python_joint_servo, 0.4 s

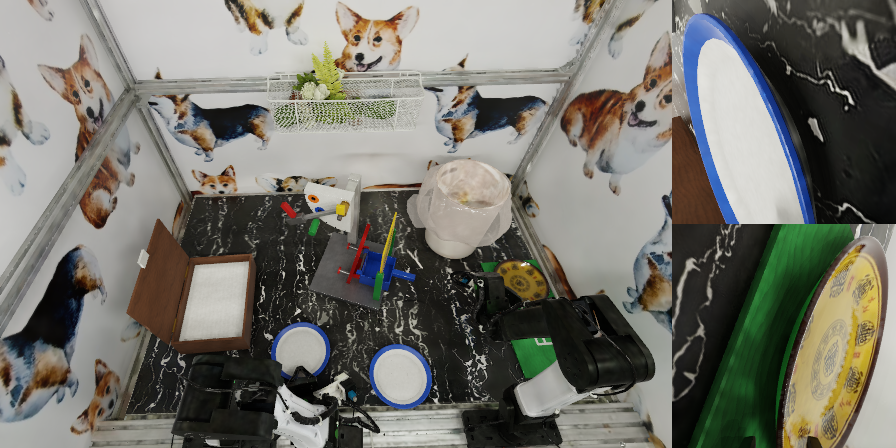R joints 4 89 21 21 41 -52, 301 -394 32, 54 -62 -57, 36 -44 82, 21. L joints -95 99 30 -44 -53 -26, 122 155 24, 82 16 -56, -55 -8 -83, 27. Camera -128 69 894, 63 -1 -77, -3 -100 -1
right.servo_j([0.065, 1.555, 0.361, 0.363, 0.722, -0.905])
right.gripper.move(0.021)
left.servo_j([-1.653, 1.725, 0.528, -0.768, -0.926, -0.447])
left.gripper.move(0.027)

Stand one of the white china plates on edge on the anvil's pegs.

right.servo_j([0.125, 1.447, 0.360, 0.172, 0.750, -0.810])
right.gripper.move(0.022)
left.servo_j([-1.648, 1.707, 0.536, -0.758, -0.926, -0.437])
